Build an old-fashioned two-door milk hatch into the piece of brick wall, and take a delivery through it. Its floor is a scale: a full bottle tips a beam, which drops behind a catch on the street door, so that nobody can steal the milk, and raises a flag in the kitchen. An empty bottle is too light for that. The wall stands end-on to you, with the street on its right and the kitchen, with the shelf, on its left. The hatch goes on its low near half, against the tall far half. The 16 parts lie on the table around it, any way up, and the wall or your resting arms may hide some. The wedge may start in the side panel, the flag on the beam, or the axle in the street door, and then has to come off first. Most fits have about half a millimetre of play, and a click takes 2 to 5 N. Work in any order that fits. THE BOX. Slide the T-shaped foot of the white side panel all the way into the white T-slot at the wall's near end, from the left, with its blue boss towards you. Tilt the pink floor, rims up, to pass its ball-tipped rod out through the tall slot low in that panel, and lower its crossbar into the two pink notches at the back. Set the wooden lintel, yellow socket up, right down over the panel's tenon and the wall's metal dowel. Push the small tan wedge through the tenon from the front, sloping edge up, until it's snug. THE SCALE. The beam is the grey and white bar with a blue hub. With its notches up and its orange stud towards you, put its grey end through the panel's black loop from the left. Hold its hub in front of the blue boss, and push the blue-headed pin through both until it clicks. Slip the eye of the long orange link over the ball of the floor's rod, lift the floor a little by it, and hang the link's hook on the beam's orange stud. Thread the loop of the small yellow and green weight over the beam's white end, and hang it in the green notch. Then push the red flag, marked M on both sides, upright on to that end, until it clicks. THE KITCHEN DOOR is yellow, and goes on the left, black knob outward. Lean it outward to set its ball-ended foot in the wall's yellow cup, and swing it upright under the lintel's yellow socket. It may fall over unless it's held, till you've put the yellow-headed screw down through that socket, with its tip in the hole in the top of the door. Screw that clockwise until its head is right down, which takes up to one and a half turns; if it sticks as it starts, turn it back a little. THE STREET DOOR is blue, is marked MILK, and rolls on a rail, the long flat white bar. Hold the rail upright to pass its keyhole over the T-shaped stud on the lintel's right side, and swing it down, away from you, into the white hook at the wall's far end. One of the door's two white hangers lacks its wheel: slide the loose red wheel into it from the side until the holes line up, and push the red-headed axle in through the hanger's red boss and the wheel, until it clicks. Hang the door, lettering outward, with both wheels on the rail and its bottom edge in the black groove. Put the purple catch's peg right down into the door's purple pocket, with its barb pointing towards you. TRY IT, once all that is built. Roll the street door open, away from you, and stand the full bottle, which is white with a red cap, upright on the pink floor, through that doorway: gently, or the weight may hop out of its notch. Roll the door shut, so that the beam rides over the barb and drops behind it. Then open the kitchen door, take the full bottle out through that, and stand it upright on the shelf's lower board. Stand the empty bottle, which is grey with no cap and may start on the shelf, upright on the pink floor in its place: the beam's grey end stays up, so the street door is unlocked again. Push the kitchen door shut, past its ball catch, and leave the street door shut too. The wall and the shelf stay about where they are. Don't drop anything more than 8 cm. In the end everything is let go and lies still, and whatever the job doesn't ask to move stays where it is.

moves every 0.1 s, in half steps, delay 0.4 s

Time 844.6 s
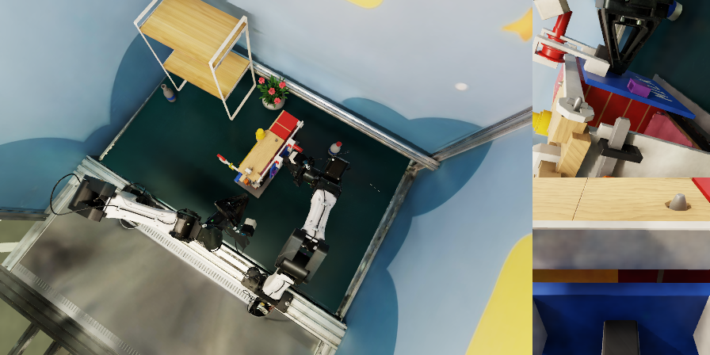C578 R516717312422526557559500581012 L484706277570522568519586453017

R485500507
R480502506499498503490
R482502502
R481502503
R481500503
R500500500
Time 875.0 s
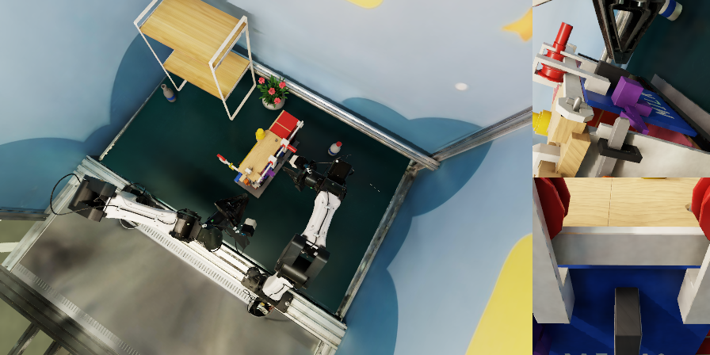C578 R517714307423531555558501581028 L484706277570522568518586453017

R503498505
R503498505
R502498503
hold
hold
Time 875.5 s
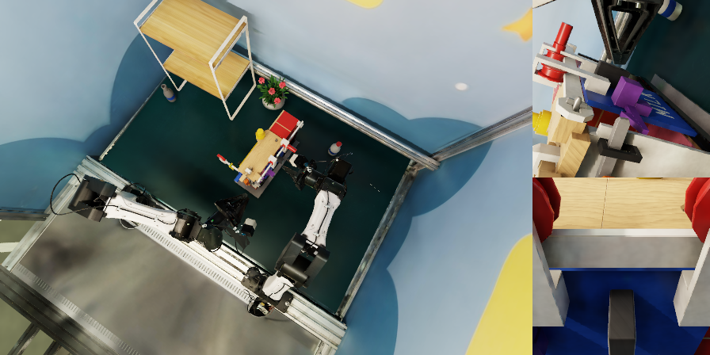C578 R517714307423531555558501581028 L484706277570522568518586453017

hold
R491504513501502497500
R483506525502504496500
R473512529501502497500
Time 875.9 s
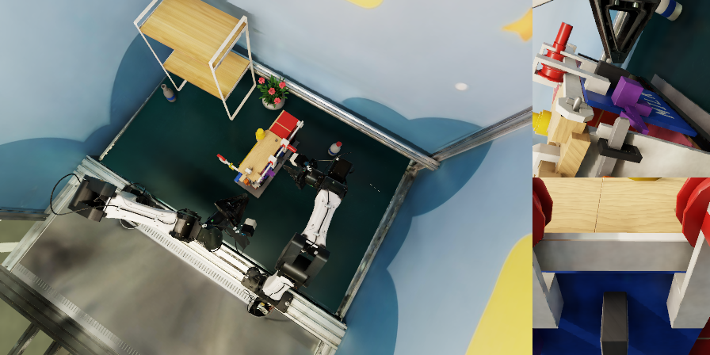C578 R518714308423532555559500581028 L484706277570522568518586453017

R468518525500500500500
R494512528498500501500
R518512529
R536510539497502502500
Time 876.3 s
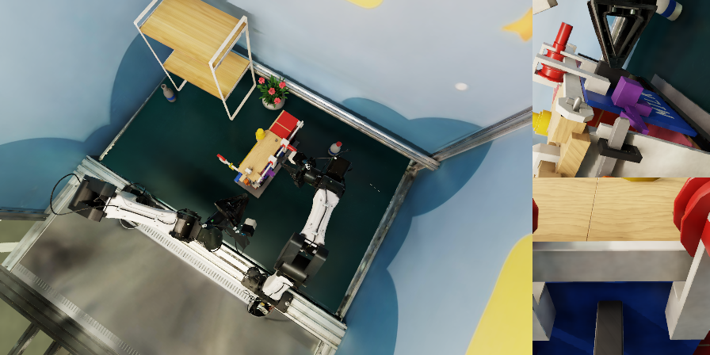C578 R516715310423533555559501581028 L484706277570522568518586453017

R538502542
R538496537
R535496530
R533498522
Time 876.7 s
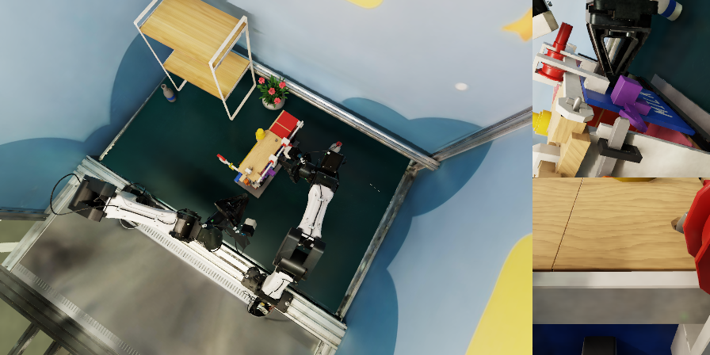C578 R513717314422533554558503582028 L484706277570522568518586453017

R525498513
R521498510503500498500
R519498507
R521498510506502498500
